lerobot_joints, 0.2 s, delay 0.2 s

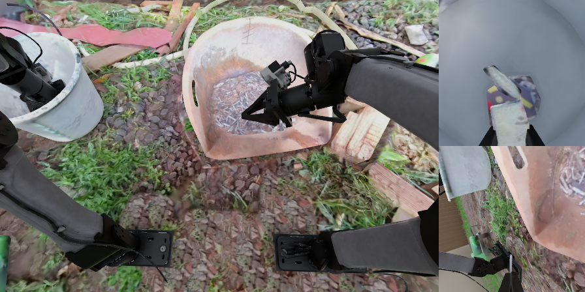R joints 6 96 65 -49 -57 13, 298 -50 177, -1 85 -53, -3 -53 -85, 1. L joints 33 124 93 -50 0 0, 371 480 60, 12 10 -99, 55 -84 -1, 27. Camera 55 4 598, 36 2 -93, 3 -100 -1
{"right_j1.pos": 6.2, "right_j2.pos": 96.3, "right_j3.pos": 64.7, "right_j4.pos": -48.8, "right_j5.pos": -57.0, "right_j6.pos": 12.6, "right_grip.pos": 1, "left_j1.pos": 33.4, "left_j2.pos": 123.9, "left_j3.pos": 93.3, "left_j4.pos": -49.8, "left_j5.pos": 0.2, "left_j6.pos": 0.0, "left_grip.pos": 29}

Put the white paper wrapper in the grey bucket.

{"right_j1.pos": 6.3, "right_j2.pos": 94.8, "right_j3.pos": 64.2, "right_j4.pos": -48.9, "right_j5.pos": -58.1, "right_j6.pos": 12.6, "right_grip.pos": 0, "left_j1.pos": 33.3, "left_j2.pos": 123.8, "left_j3.pos": 93.4, "left_j4.pos": -49.5, "left_j5.pos": 0.6, "left_j6.pos": -0.6, "left_grip.pos": 0}
